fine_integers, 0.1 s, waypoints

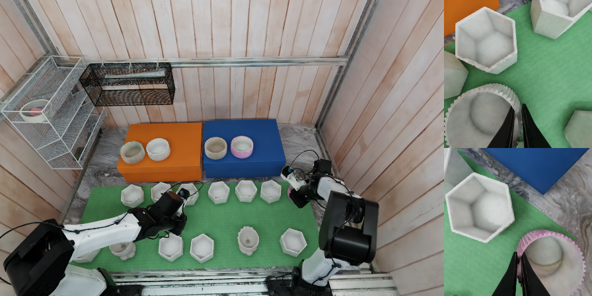R 326 -349 36, 36 25 -90, 59 -80 1, 8. L 246 92 35, 43 -27 -86, -51 -86 1, 10. Camera -120 -64 885, 64 -1 -77, -3 -100 -1
32565,-34851,3613,-27888,-9218,-6572,826,24582,9235,3485,27926,-7638,7568,968

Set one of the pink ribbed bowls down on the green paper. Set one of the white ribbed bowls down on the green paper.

32227,-34398,3514,-27482,-9291,-6666,222,24700,9435,3252,27976,-7541,7755,464
